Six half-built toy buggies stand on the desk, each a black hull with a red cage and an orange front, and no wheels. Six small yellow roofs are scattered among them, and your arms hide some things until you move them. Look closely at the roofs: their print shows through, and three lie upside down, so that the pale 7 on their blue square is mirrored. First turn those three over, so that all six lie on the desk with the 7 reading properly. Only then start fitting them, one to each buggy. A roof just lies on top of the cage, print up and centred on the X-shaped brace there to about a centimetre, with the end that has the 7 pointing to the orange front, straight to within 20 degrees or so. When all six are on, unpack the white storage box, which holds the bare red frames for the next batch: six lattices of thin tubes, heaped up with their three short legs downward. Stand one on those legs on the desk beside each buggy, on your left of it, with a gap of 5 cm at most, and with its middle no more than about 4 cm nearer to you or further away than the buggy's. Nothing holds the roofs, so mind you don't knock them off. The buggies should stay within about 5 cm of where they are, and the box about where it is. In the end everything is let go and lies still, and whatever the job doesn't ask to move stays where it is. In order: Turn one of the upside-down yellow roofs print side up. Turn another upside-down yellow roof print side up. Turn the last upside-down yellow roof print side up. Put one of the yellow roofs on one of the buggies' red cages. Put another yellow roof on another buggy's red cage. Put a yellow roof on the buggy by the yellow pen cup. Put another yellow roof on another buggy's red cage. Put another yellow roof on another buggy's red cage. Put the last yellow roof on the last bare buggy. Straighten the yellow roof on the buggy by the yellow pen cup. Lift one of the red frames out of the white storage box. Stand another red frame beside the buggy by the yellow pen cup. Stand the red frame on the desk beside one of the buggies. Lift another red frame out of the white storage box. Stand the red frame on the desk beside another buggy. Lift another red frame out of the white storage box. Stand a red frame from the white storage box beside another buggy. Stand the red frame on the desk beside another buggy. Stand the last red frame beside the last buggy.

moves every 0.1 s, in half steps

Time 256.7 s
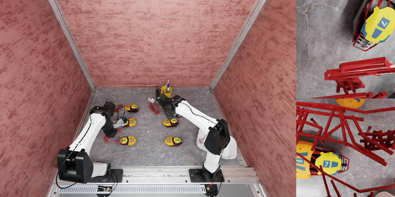C551 R545684366532586539585456528033 L444691327498600497559499420034

R412534504528528526500 L451502510505514496500
R411540500525528529500 L453510513506514498500
R411542497526528531500 L456518516506516498500
R414542494524528532500 L460522518506514498500
R413542493523526533500 L460528521506514498500
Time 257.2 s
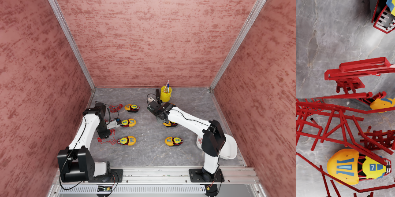C551 R530690361523586546594468513033 L434696328499600497556498417034

R413542493521526534500 L463530521506514498500
R418542493520526533500 L464530520506512498500
R438534498516522525500 L474518519506510498500
R446530501515518524500 L487506519506508498500
R453526503514516522500 L496496517506506498500
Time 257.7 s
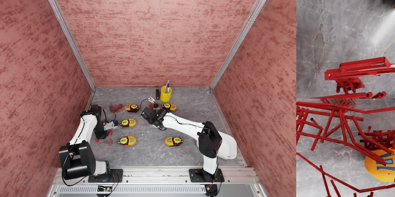C551 R519695357515585550598482502033 L429701329499600497552498415034

R454526502511516519500 L499494511506504498500
R453522500510512518500 L501494510
R459522501509512516500 L501494507
R464520501507510515500 L501492507
R469522503508510512500 L502492506
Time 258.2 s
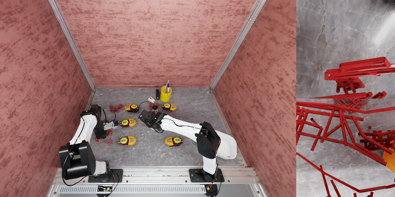C551 R514697356510585552600491496033 L428702330499600498551499414034

R470522502506508510500 L502492506
R469524500506508510500 L502492506
R472522500505506509500 L501492504
R476520502505506506500 L500492506
R481518506504504505500 L501494504
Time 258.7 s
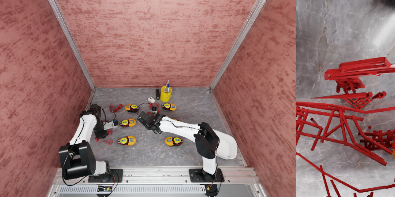C551 R512699355508584553600495494033 L429701331500600499551499414034

R484516506503504503500 L500496503
R487514506
R487514506
R487514506
R488510505
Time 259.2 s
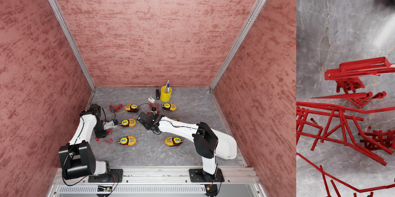C551 R511701355508585553600495493033 L429701331500600500551500414034

R490502503
R493496504
R495494504
R498494504
R500494503
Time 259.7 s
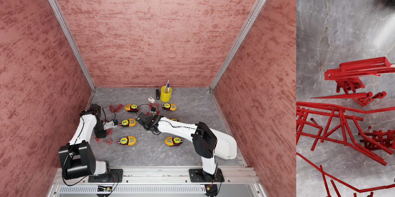C551 R510701355507584553600496492033 L429701331500600499551500414034

R501494504
R500494503
R500496503
hold
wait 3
R502530499498502504500 L500528497
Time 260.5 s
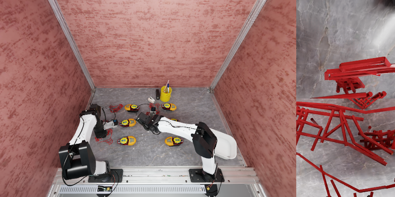C551 R509701356507584554600497492033 L429701331500600500551500414034

R500558497496504508500 L500558494
R502580496495504510500 L500576494
R503588495495504510500 L502582496
R499576498495504510500 L498568507
R494560500496502511500 L498560510
